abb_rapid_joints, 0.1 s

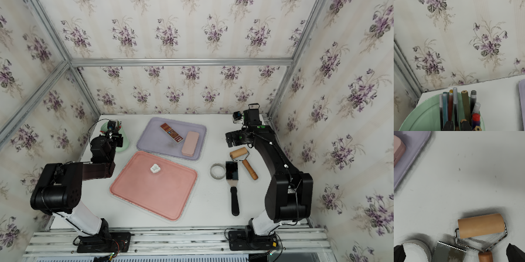R joints 2 91 76 -42 -6 -11, 404 -267 186, 55 14 -82, 25 -97 1, 84. L joints 2 97 37 56 -3 18, 467 335 191, 99 11 -7, 8 -95 -31, 5. Camera -138 -63 878, 65 -2 -76, -2 -100 1
T_ROB_R: MoveAbsJ [2.0,91.2,75.7,-41.6,-6.4,-10.7], vmax, fine, tool0;
T_ROB_R: g_MoveTo 84.0;
T_ROB_L: MoveAbsJ [2.5,97.5,37.5,56.0,-3.3,18.1], vmax, fine, tool0;
T_ROB_L: g_MoveTo 4.9;

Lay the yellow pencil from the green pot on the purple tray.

T_ROB_R: g_MoveTo 84.6;
T_ROB_L: MoveAbsJ [0.9,90.8,41.2,44.6,-5.3,16.4], vmax, fine, tool0;
T_ROB_L: g_MoveTo 0.0;
